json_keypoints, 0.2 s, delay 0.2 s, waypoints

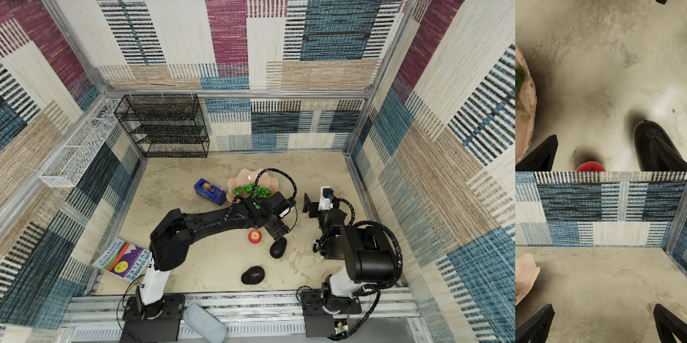R 366 -307 134, 99 5 -14, 4 -100 -3, 93. L 271 -131 92, 32 -33 -89, -83 -56 -9, 86. Camera -123 -60 895, 64 0 -77, -2 -100 -1
{"right": {"points": [247.7, -312.9, 150.2, 364.2, -251.3, 135.9, 368.8, -363.7, 132.1]}, "left": {"points": [232.3, -91.7, 198.7, 226.9, -160.6, 87.2, 314.6, -101.6, 97.0]}}

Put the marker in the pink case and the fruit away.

{"right": {"points": [247.7, -312.9, 150.3, 364.2, -251.2, 136.0, 368.8, -363.7, 132.2]}, "left": {"points": [151.5, -96.9, 199.9, 167.9, -172.8, 94.1, 231.1, -87.6, 96.0]}}
